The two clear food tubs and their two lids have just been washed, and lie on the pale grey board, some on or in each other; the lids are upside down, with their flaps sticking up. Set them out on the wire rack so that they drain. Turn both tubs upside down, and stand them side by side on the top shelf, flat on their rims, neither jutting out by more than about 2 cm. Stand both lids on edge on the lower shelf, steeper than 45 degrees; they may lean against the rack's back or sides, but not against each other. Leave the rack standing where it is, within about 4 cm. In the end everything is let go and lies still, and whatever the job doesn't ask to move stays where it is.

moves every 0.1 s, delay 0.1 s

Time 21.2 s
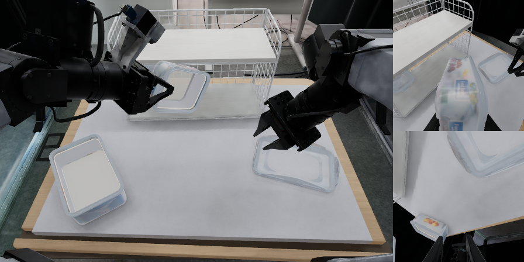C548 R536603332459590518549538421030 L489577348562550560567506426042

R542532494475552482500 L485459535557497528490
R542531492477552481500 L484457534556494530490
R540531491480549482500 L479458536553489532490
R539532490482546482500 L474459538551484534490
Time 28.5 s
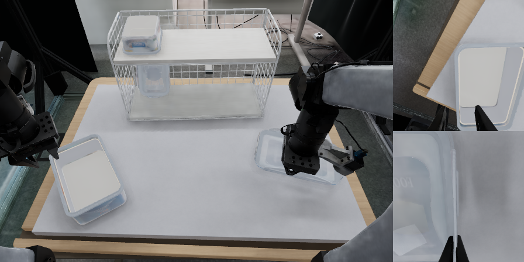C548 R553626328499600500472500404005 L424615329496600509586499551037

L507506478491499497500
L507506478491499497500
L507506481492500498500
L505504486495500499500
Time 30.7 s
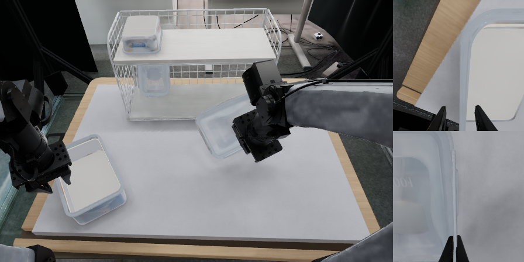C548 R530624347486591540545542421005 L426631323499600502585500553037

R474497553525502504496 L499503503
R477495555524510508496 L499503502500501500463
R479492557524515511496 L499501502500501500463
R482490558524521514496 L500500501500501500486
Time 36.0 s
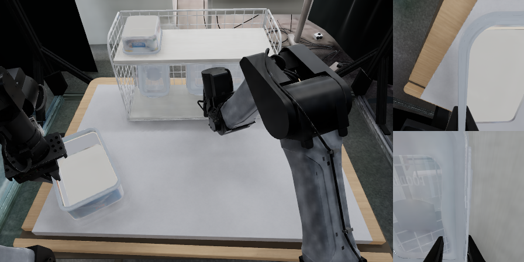C548 R512632404496541591500591459029 L426625324499600502586500551008

R503503464496499499500
R501504457494498498500
R499504455492495495506
R495504454490492493506
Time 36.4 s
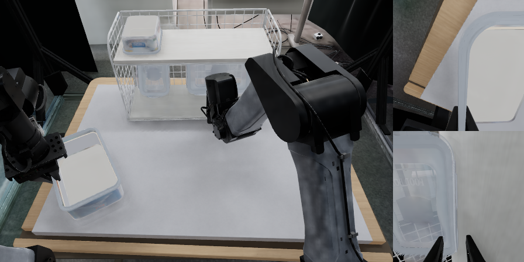C548 R515632396496543590501590457030 L426625324499600502586500551008

R494502456488488491515
R494501458487484490512
R493500458485480488517
R492501455484477487512
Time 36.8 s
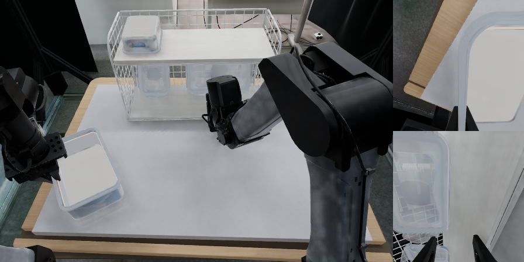C548 R514630386490550586511587451048 L426625324499600502586500551008

R492497449483472486517
R492494443482468485512
R493488435482462484517 L525493507504506490493
R496483429482458484512 L550485514509511479493
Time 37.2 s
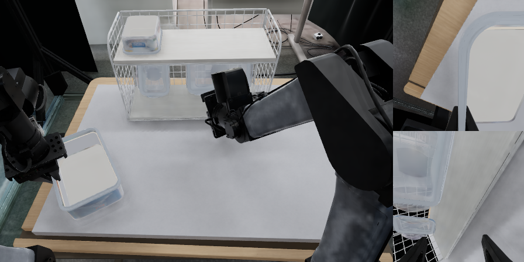C548 R512623374476561575534578447071 L426625324500600502586499551008

R497477422484453486517 L566478520513517474493
R496472417485450487511 L574472523515520472493
R494461417490447491510 L574470524516521472493
R493452417493446494505 L573469524517521472493
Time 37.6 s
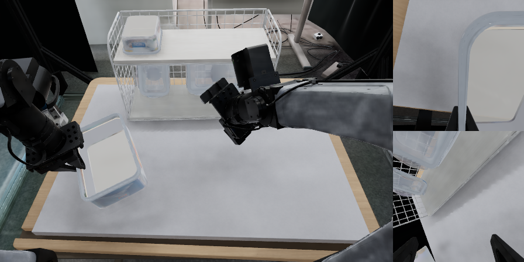C548 R514610358458572556562567460091 L444619329521597512590476537008

R495449421496449498500 L573467525519522472493
R496448425498452501500 L574464526521523472493
R497455433499459503500 L573463525522524473493
R497460441500465504500 L572461524523524473493
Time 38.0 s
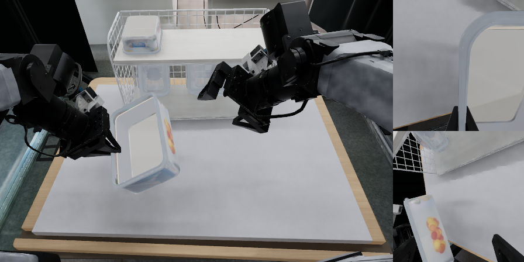C548 R514591344440572535575565493094 L464611335546587519586451513008

R497467453500474505500 L564467517519522477493
R497470465501481505500 L556473512515520481493
R497481474500487504500 L539482508510514486493
R496489479499492504500 L524488507506509490493
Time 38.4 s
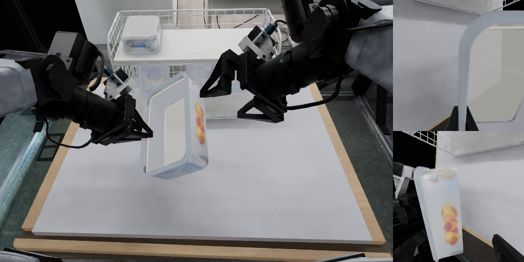C548 R515580337432570523573567513094 L481603338564574521576437488008

R496496482498494503500 L514492506504506493493
R497497485498496503500 L511494505503505495493
R497496487498497503500 L510495505503504495493
R497496487498497503500 L510494505503504495493
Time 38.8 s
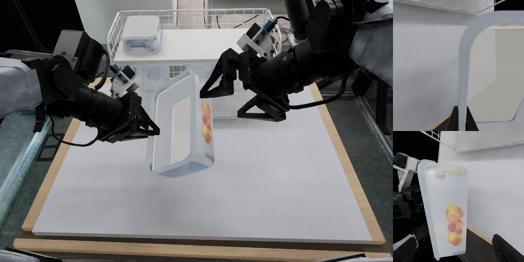C548 R515579335431569521572567516094 L484602338567571520574434485008

R498497489498498503500 L508495504503504496493
R498499493498499502500 L506496502502503498493
R499501496 L504498501
R500503499 L502499500
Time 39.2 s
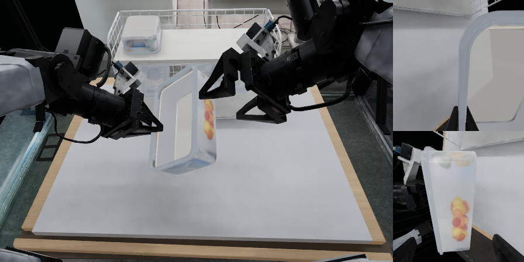C548 R514577332429568519570569517094 L486601339570568520571432481008

R500503500
R500503500
R500503500
R500502501
hold
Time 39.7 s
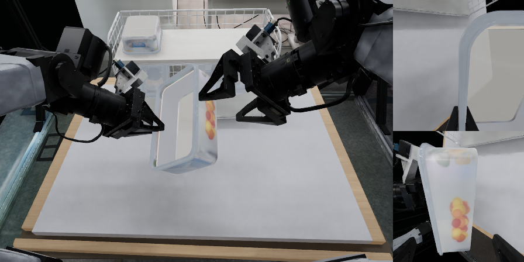C548 R514578332429568518570569517094 L486600340571568520571432480008

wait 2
R493504509502502500500
R486508516504503501500
R481514518504503501500
R478516518504502500500
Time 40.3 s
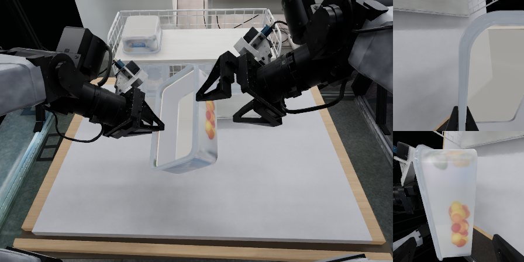C548 R512579333428567519570570515094 L486600340571568520571432480008

R479518514502501499500
R480520510501500498500
R487515508
R494508508
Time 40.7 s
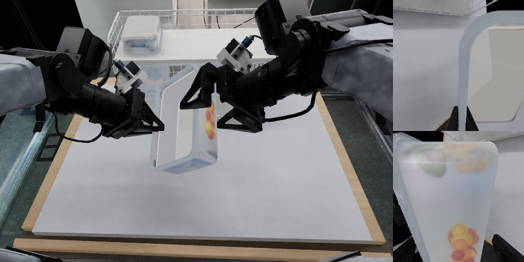C548 R505585334428567517569570516094 L486600339571568519571432481008

R498502509503502499500
R499502507
R499502506
R500503505
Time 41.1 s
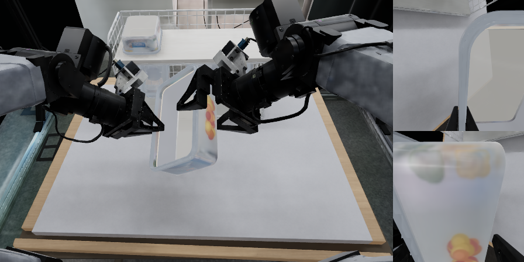C548 R504586335428567518569570515094 L486600339571568519571432481008

R500502504501500499460
R499502502501500499460
R499502501500500499460
R501502501500500498460
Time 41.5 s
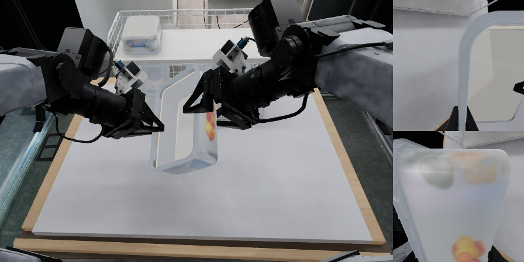C548 R504586336428567518569570516060 L486601339570569519571433481008

R501502501500500499460
R501502501500500499460
L500499500500500499523
R501502501 L500499500500500499523
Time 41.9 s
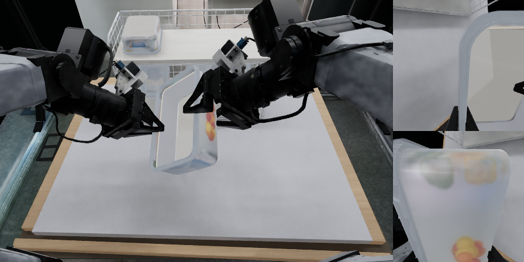C548 R504586336428567519570570516060 L486601339570569519571433481011

L500499499501500499517
R499495498
R498494497
R498493497 L499501499
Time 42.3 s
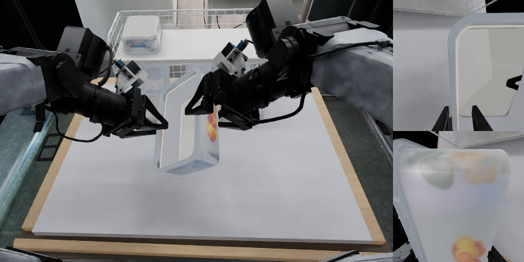C548 R505588337431570519572568515060 L487600340571568520570432480030

R498494497 L490495488497502501500
R498494497 L480488477495505501500
R498494497 L469481476496506501500
R499494498 L464476479499507501500
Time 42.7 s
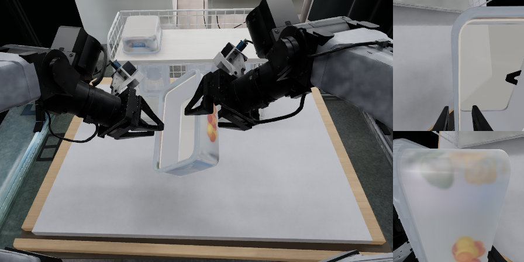C548 R505588336430569519571568515060 L483598337571568518570432481030

R507495510520494489490 L459479482500506501500
R515496523539489476490 L456484483499506500500
R519493528549487467490 L456489486498505500500
R520490532553487464490 L458493489497504499500
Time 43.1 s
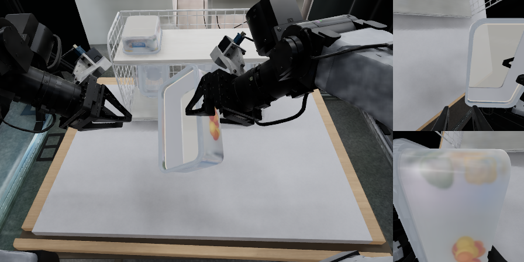C548 R506586337435571526575557533060 L468591336570568520571433478030

R522488533551488461490 L464497493496502499500
R523485535549490460490 L467497497496500498500
R523480536548491458490 L482498496497501498500
R523475535547492457490 L493499494497502498500
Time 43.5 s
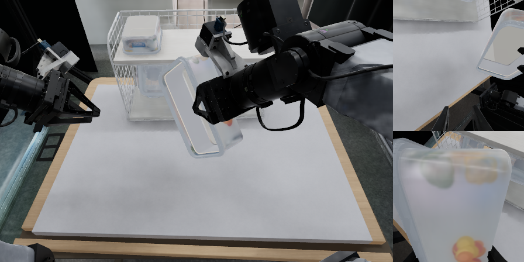C548 R509582343452573549577508563060 L455589338569569523573434480030

R523470534547494456490 L501500492496503498500
R523466534546496455490 L502500493496502498500
R523461534545498454490 L503500495496502498500
R522456533545500454490 L502501495496501498500
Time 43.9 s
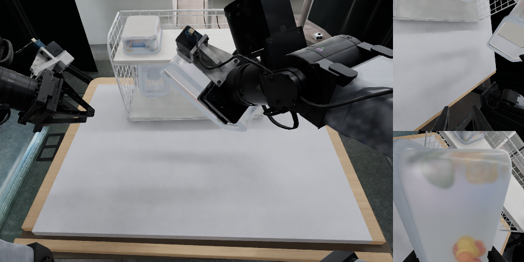C548 R512576348470563571558452566060 L453589337569569522572434479030

R521453531543503455490 L502501496497501498500
R519450529542505457490 L501500497
R514451531539506464490
R510454532536507471490
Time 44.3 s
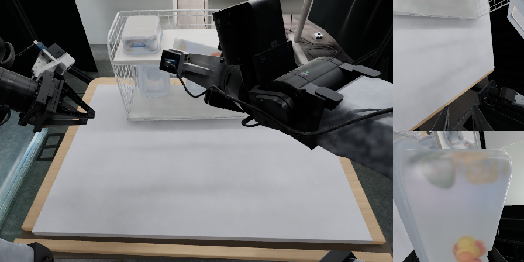C548 R513568353486543589521413545060 L454589336570568519571433480030

R505462540531505481490
R501472546526504489490
R502483556520502495490
R505490562517502500490
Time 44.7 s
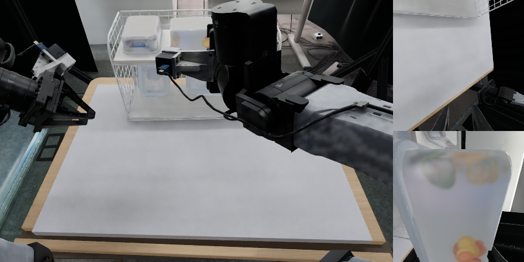C548 R511563363491523597499403523060 L454589336571568519571432480030

R508495565513502502490
R509493566512503504490
R508486558512503505490
R507484550512504505490
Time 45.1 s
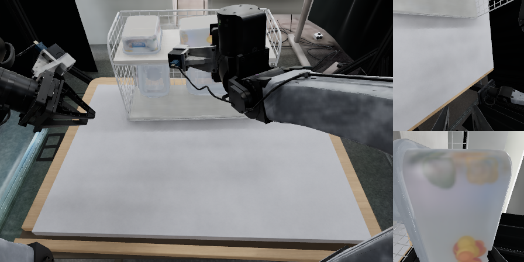C548 R514571383493522597495402522060 L454589336571568519571432480030

R505487537510504505490
R504493530508504504490
R505491520507504504490
R506490514507504504490
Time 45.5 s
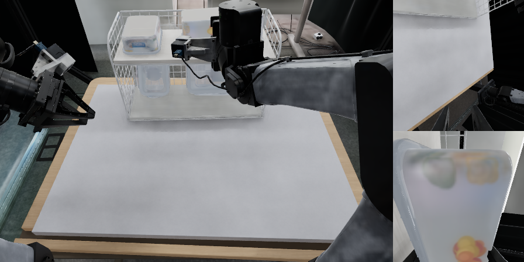C548 R514573393493519598496402518060 L454589336571568519571432480030

R507489510506505503490
R506489509506505503490
R506489509506505503490
R507489509506505503490
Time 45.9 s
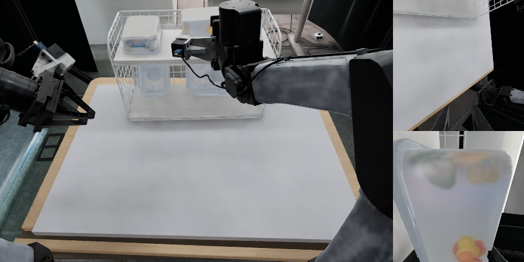C548 R514573394493518598496402518060 L454589336571568519571432480030

R506489507505504503490
R506489505505504503490
R505490503504503503490
R503494501502502502490
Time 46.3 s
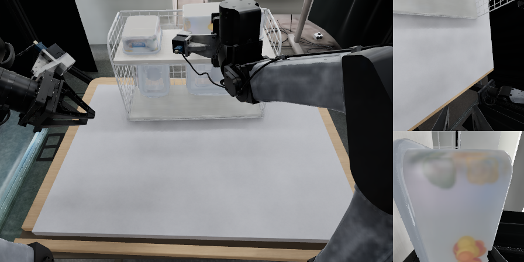C548 R515571395495514599498401514060 L454589336571568519571432480030

hold
R500502500
R500503500
R499503500
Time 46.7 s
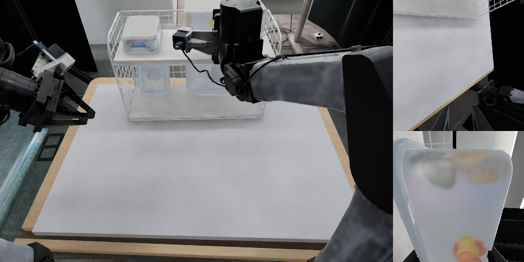C548 R516570396496512599500401512060 L454589336570568519571432480030

R499503500
R500503500
R499502500
R499502500
R500502500
R500503499
R500503499
R500503499
R500502499
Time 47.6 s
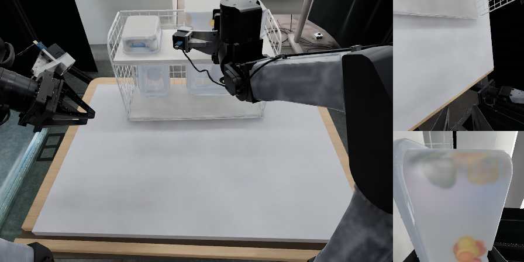C548 R516570396496513599500401513060 L454589336570568519571432480030

hold
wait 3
R500503499501500500490
R499506499502500501490
R499513499501500500490
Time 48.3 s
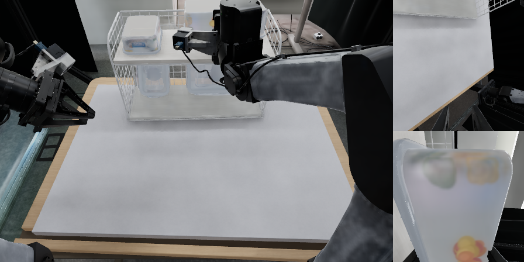C548 R516570396496513599500401513060 L454589336570568519571432480030

R499520498500500500490
R499530498488500498514
R499535498477499497508
R499527500473499497515
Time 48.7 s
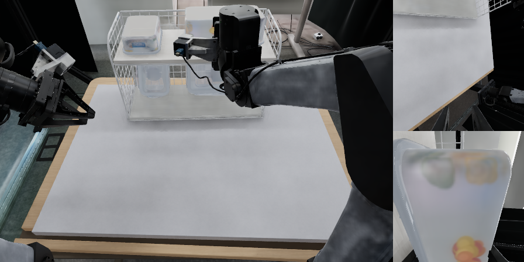C548 R516574396497517599500401517066 L454589336570568519571432480030

R500522500472499496506
R501519499472499497513
R501522498471499497509
R500522498473500497514
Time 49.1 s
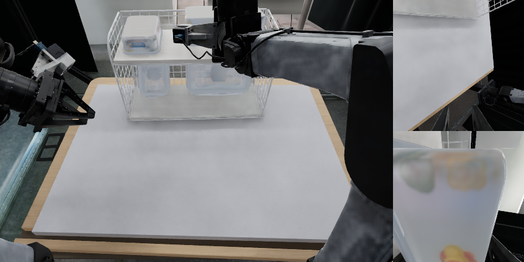C548 R516572399497534594499406534081 L454589336570568519571432480030

R500519498476500498510
R500519491479500498505
R501518485482500498500
R501520477483500498500
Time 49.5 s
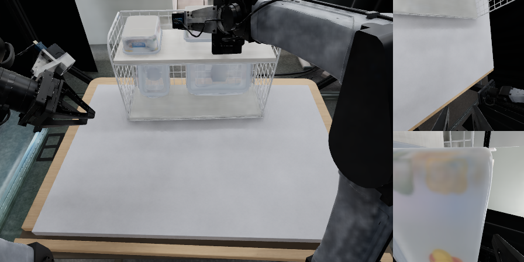C548 R516570401498548587499413548093 L454589336570568519571432480030

R501520473483500498500
R501511467485500498500
R502498463488500499500
R502484455493500500500
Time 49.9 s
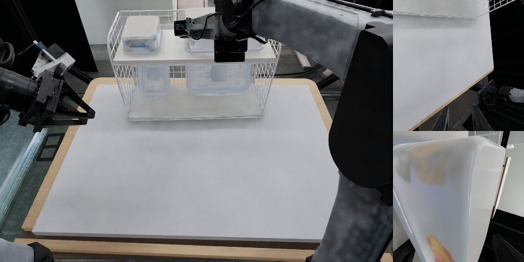C548 R518575396500560580499420560093 L454589336570568519571432480030

R500476448496500501500
R498480444498499500500
R498491443497498499500
R500506459495499498500
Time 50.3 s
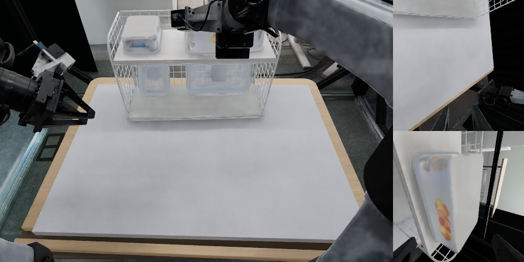C548 R517564383497558581500419558093 L454589336570568519571432480030

R502513476494500497500
R503515488494501497500
R503517491494500496500
R502516491494500496500
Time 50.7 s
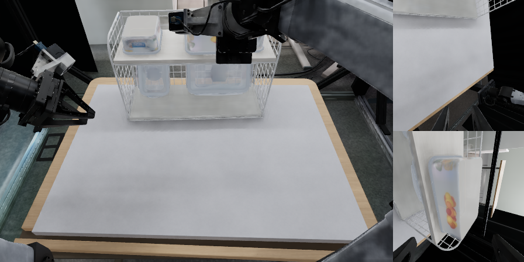C548 R517562377496558581501419558093 L454589336570568519571432480030

R502516491494500496500
R501513492495500497500
R500508494497500498500
R500503497
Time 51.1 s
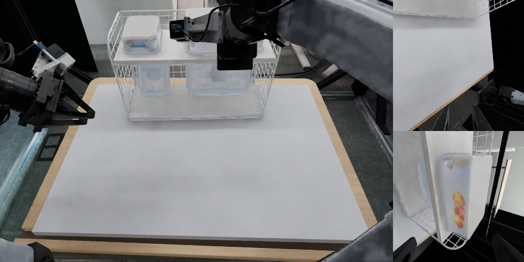C548 R517566376497562578498422562093 L454589336570568519571432480030

hold
R500498500
R500497500
R500497500
R500498500
R500498500
R500498500
R500498500
R500498500
hold
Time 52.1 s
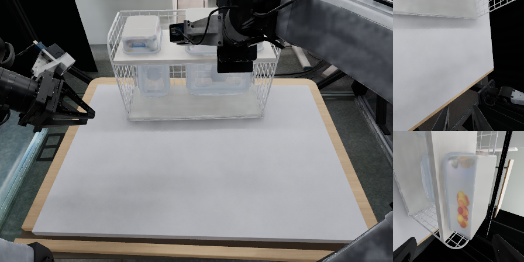C548 R517566375498563578498422563093 L454589336570568519571432480030

hold
hold
hold
hold
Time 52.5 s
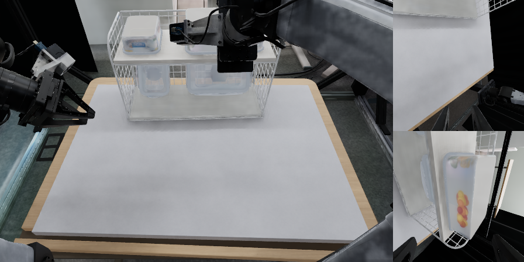C548 R517566375498563578498422563093 L454589336570568519571432480030

hold
hold
hold
hold
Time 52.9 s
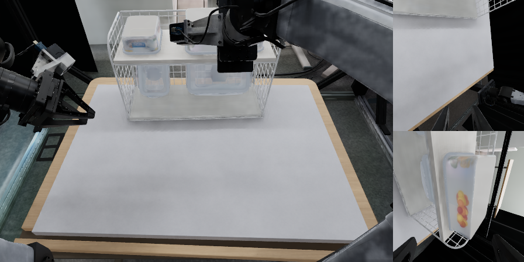C548 R517566375498563578498422563093 L454589336570568519571432480030

hold
hold
hold
hold
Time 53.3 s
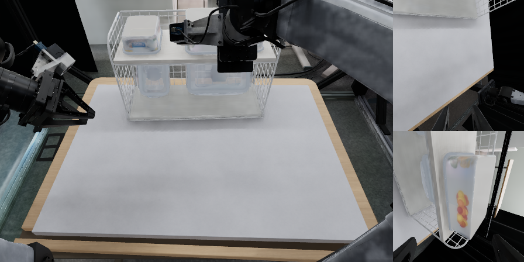C548 R517566375498563578498422563093 L454589336570568519571432480030

done
